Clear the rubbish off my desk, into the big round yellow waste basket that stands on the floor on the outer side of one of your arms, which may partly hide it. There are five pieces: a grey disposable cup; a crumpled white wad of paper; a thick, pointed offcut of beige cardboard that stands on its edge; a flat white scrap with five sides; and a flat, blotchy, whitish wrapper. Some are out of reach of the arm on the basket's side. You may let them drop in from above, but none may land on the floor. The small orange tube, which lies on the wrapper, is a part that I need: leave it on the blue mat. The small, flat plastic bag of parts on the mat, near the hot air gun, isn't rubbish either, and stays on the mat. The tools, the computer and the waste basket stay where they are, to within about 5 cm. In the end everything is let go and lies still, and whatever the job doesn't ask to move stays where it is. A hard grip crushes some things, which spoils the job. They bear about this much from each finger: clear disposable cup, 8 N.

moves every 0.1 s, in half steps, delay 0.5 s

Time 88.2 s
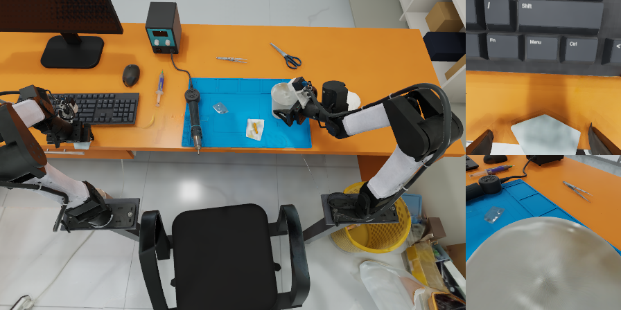C565 R545694390428541556561499579091 L373708359499597523600499507083

R500512502 L505508488
R500508500 L507508488
L507508488
L505508488
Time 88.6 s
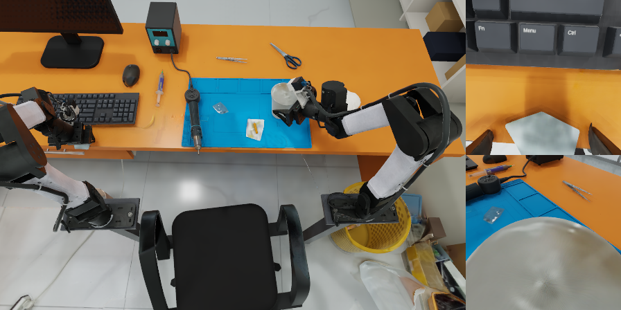C565 R545694390428541556562499579091 L373709358499598522600499507083

L505508488
L505508488
L507508488
L507506488
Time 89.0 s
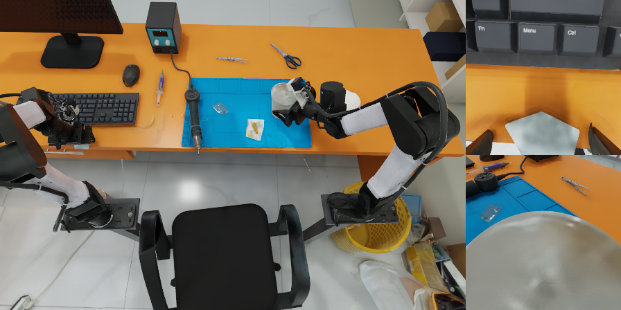C565 R545695391429542557563500578091 L373709358499598522600499507083

L505504488
L505502488
L505502488
L507502490496500498460
L507502490496500498460
L505502490496500500460
L505502490496500500460
L503500490496500500460
L500488492
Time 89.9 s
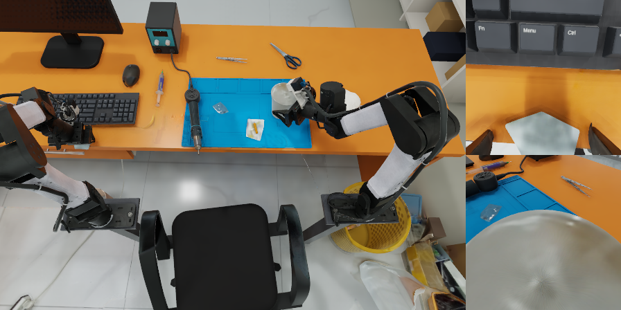C565 R545695391429542557563501578091 L373709358499598522600499507063

L500476492
L498456500
L493434512506500504490
L485430527512500507490
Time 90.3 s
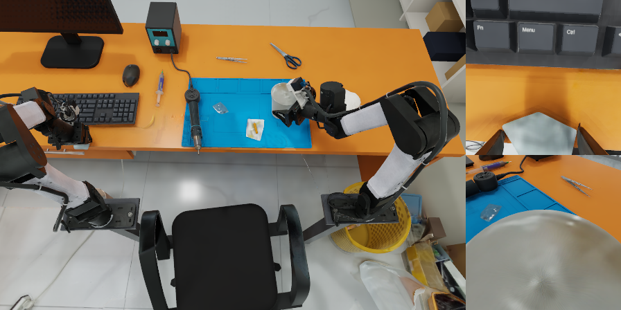C565 R545695391429542557563501578091 L373709358500598522600499507063

L478436535516500509490
L480454531514500509490
L485466525512500507490
L485470525512500507490
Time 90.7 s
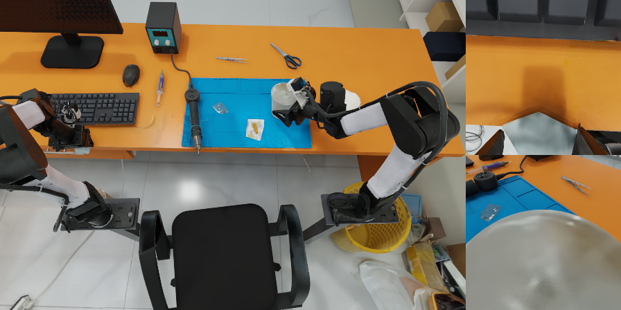C565 R545695391429542557563501578091 L376707353504599513600495507063

L487470525512500507490
L487470525512500507490
L487470525512500507490
L489474519510500507490
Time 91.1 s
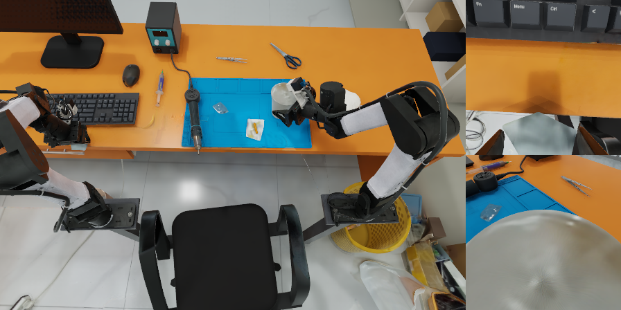C565 R545695391429542557563501578091 L375703354503599516600496507063

L493484512506500504490
L496494506
L498498502
L498500502
hold
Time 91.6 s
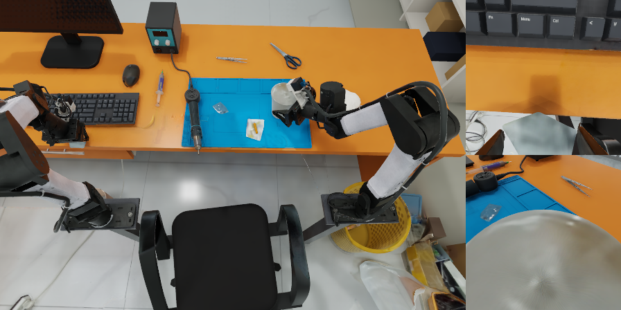C565 R545695391429542557563501578091 L374700356501598519600498507063

R500500500502498500495
R500500500500498500495
R500500500500500500495
R498498500502500500495
R498498500502500500495
hold
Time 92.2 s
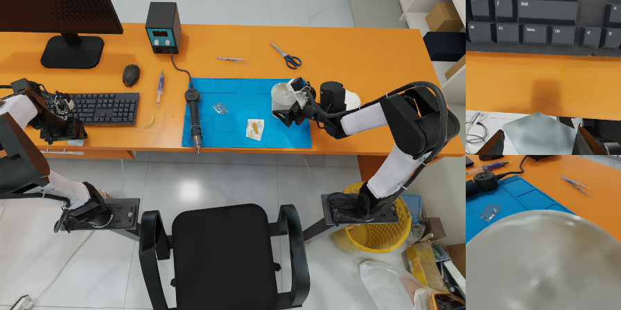C565 R545695391429542557563501578089 L374699357500598520600498507063

hold
hold
hold
R502488500
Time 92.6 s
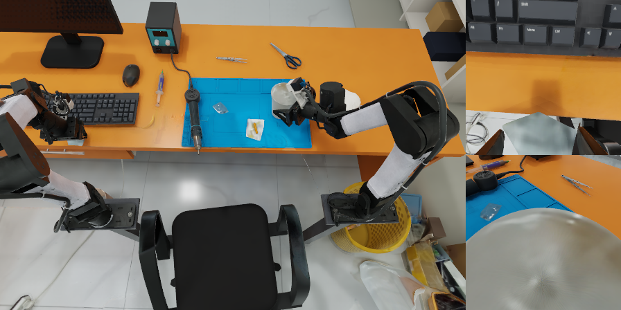C565 R545696391429543556563501578082 L374699357500598520600498507063

R502478500
R502436502
R500386506506500502500
R497380512514500505500
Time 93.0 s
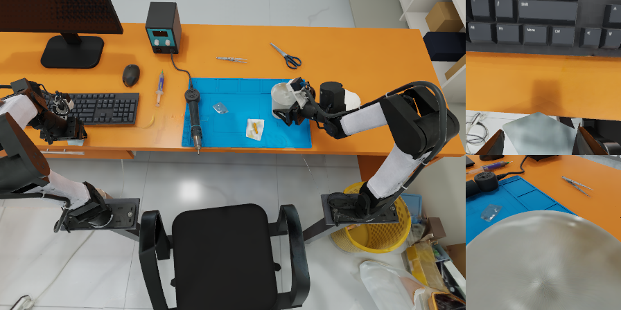C565 R545695391429542557563501578081 L374699357500598520600498507063

R497404514516500507500
R500454504508500502500
R502478500
R502476502
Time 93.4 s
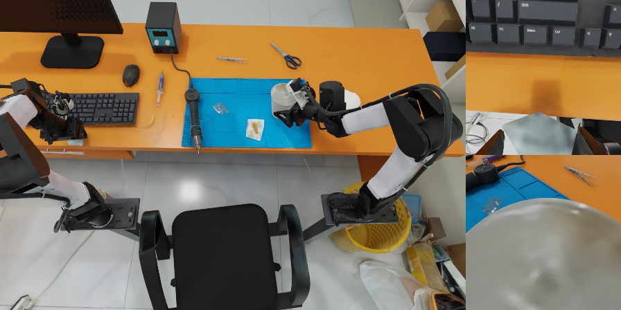C565 R545693389430548553563504578081 L374699357500598521600498507063

R502474502
R500474502
R500474502
R500478504
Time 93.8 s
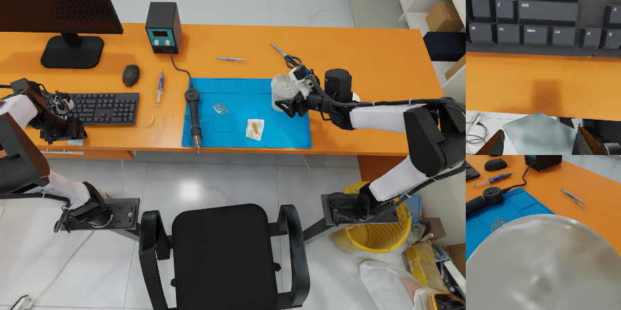C565 R545684390429544555562502578081 L374699357500598521600498507063

R502486502
R502496500
hold
hold
